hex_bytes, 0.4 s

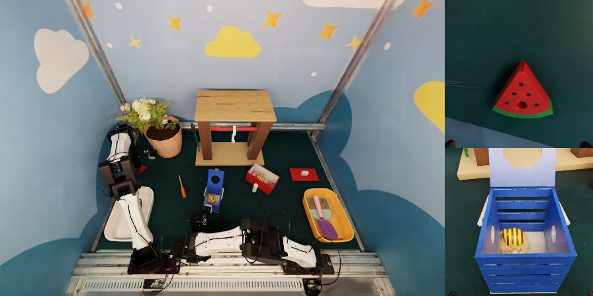R -41 815 291, 15 36 92, 99 2 -17, 90. L -445 821 558, -13 99 5, 29 9 -95, 84. Camera 884, 2 77 64, 100 -2 0

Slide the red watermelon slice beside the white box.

7FB7FD8028008008000147FC8098008037F680012C
